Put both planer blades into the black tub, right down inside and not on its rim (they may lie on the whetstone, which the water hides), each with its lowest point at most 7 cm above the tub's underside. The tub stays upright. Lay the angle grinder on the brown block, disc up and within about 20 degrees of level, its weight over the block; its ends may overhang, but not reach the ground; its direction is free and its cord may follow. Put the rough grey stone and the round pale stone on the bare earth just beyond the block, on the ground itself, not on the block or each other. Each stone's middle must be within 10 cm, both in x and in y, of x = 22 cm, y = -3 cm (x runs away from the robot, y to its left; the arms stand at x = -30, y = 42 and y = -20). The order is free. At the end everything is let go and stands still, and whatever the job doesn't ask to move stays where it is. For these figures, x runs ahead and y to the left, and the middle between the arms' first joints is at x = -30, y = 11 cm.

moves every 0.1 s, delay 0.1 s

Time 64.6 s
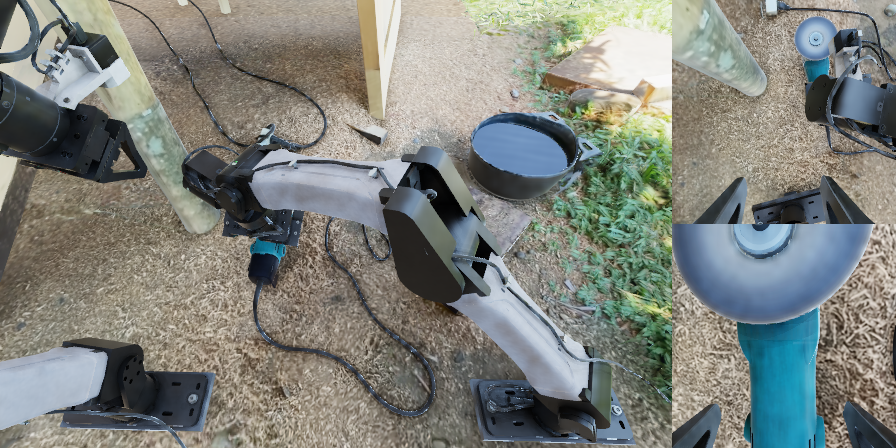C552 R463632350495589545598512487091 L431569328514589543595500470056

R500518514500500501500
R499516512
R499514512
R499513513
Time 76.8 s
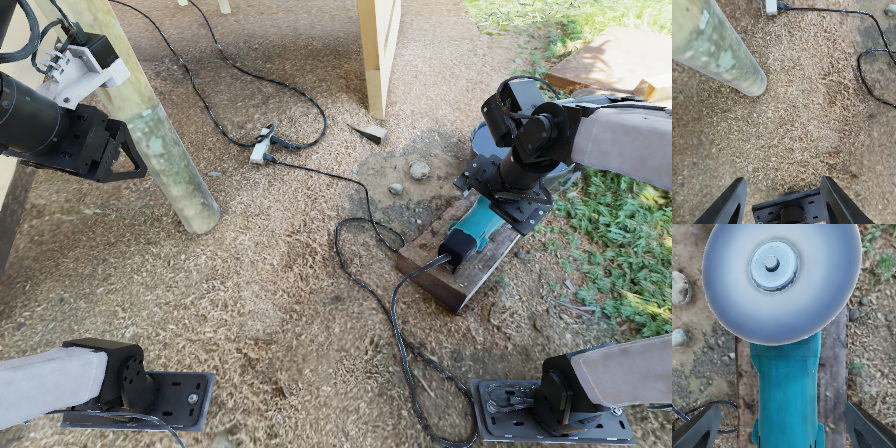C552 R567610346513592537568518429091 L431569328514589543595500470056

R497469469493502500500
R501489473492502499500
R503497479494502499500
R502496485497501499500
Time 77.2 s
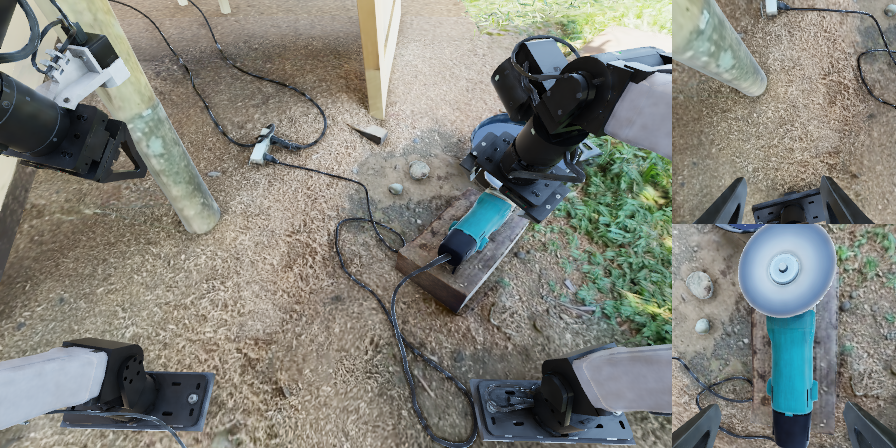C552 R565600342512593535568518429091 L431569328514589543595500470056

R501495489
R500495490
R500495492
R501496495
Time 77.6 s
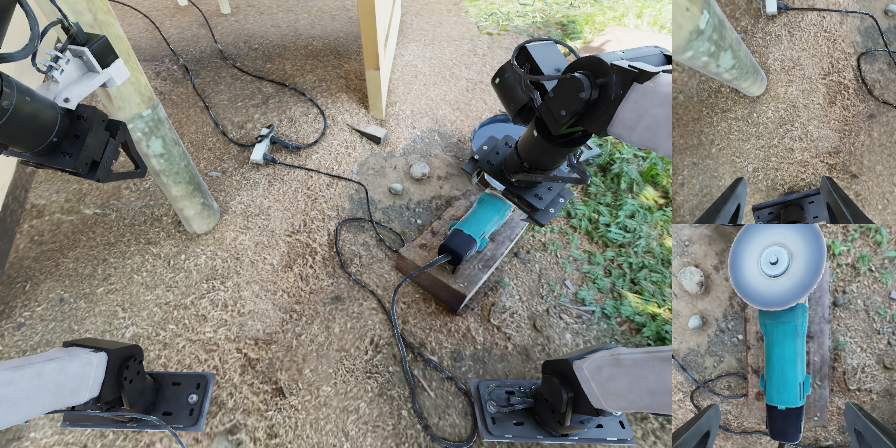C552 R565600339512593533568517428092 L431569328514589543595500470056

R501498498
hold
hold
R500498502
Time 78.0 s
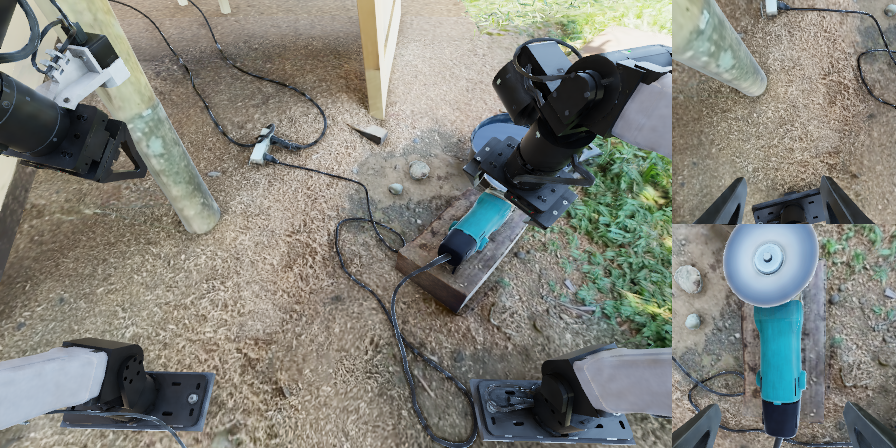C552 R565599338513594533567516428092 L431569328514589543595500470056

R500498502
R500499502
R500499501
hold
hold
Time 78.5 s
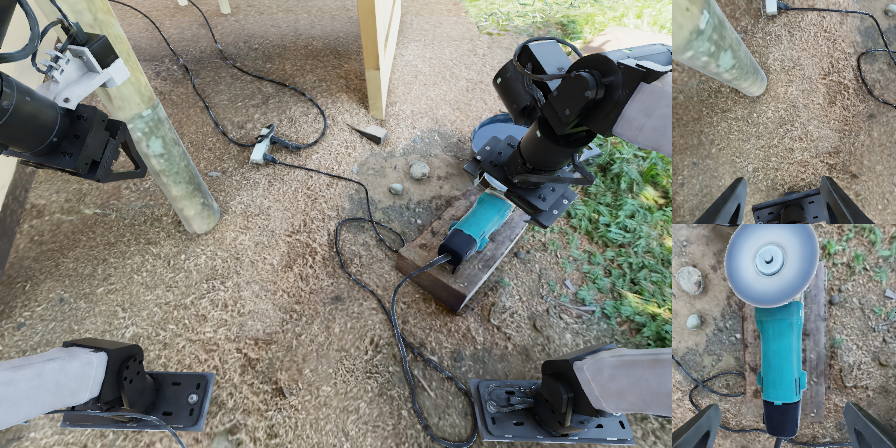C552 R565599338513594533567516428092 L431569328514589543595500470056

hold
hold
hold
hold
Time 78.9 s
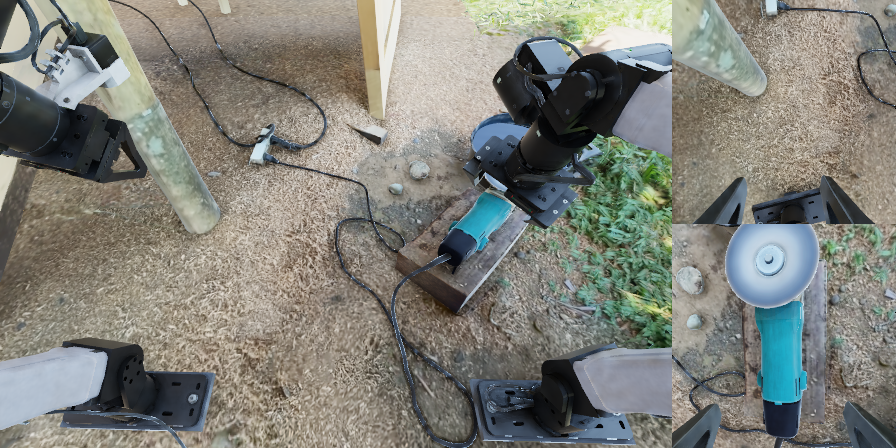C552 R565599338513593533567516428092 L431569328514589543595500470056

hold
hold
hold
hold
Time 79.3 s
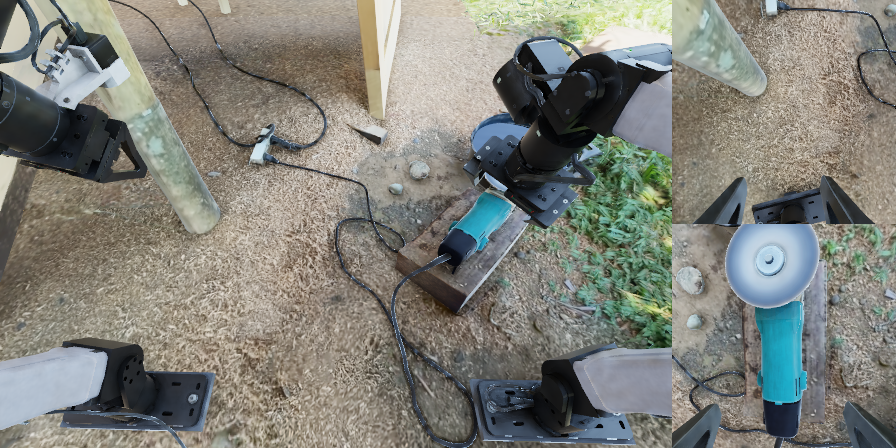C552 R565599338513593533567516428092 L431569328514589543595500470056

hold
hold
hold
hold
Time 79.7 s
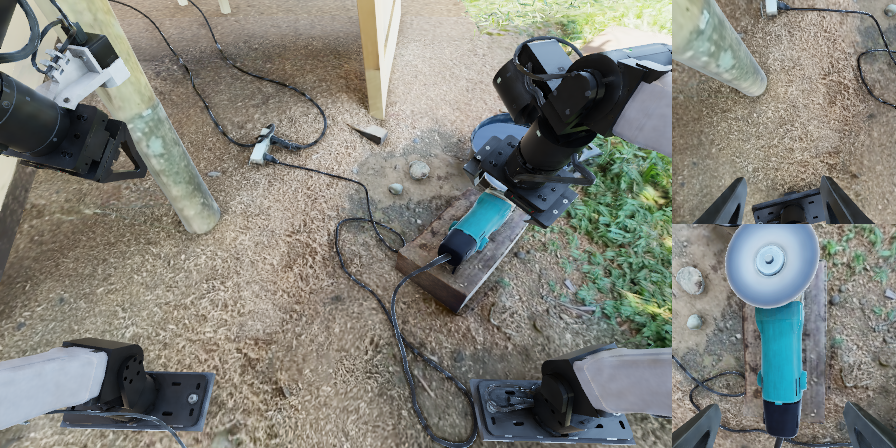C552 R565599338513593533567516428092 L431569328514589543595500470056

done
